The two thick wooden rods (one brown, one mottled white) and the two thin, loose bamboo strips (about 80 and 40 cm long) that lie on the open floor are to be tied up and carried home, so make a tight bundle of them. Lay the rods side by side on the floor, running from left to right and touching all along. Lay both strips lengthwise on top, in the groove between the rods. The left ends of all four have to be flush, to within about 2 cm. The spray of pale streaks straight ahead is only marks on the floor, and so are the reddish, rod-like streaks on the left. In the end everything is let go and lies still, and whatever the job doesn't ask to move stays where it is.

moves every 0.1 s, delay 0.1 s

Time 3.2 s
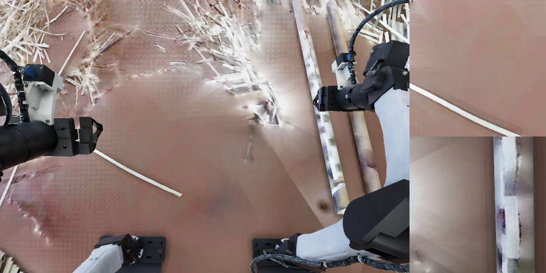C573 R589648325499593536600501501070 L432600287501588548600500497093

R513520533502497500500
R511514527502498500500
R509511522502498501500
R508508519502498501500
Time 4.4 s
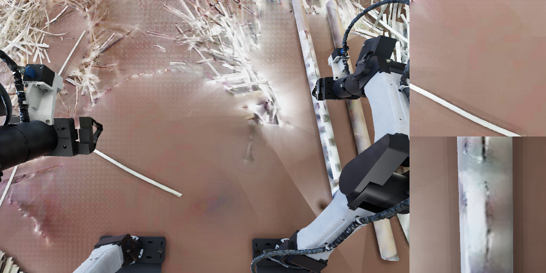C573 R596660339499594535600500503070 L432600287501588548600500497093

R502502508
R501500507
R501499507
R500499506
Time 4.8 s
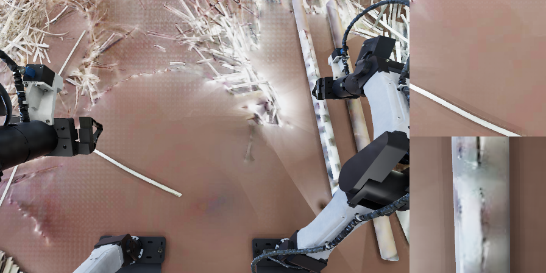C573 R597661340499594535600500503070 L432600287501588548600500497093

R500500505
R500500504
R500500503
hold
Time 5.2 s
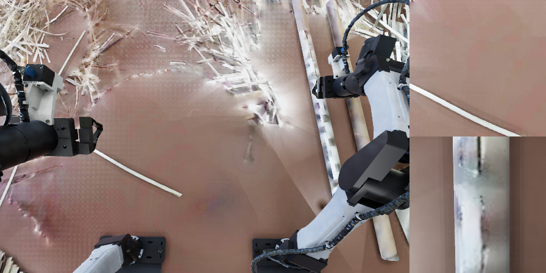C573 R597661341498593536600501504070 L432600287501588548600500497093

hold
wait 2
R500504501
R500508503
R500517506
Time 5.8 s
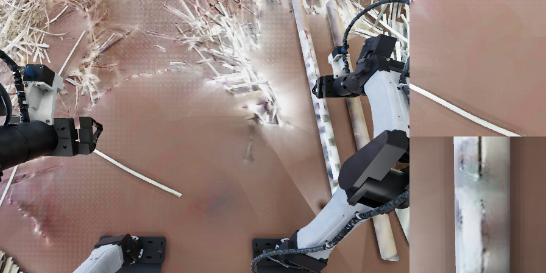C573 R597662342497593537600501504070 L432600287501588548600500497093

R500523508
R500521508
R499519507
R500514507
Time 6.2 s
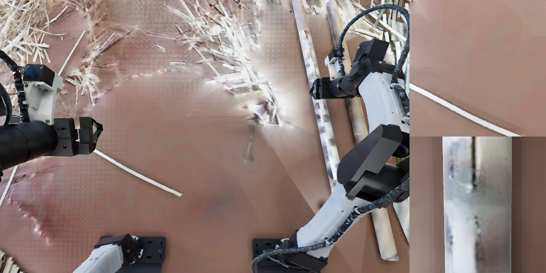C573 R597668343497593536600502504070 L432600287501588548600500497093

R500512507
R500511506
R499510505
R499505504
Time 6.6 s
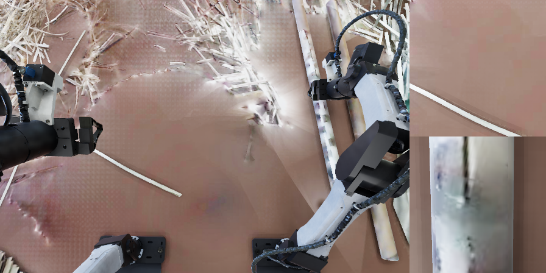C573 R598672345497593536600502504070 L432600287501588548600500497093

R499505504
R499506504
R498509504
R498507503
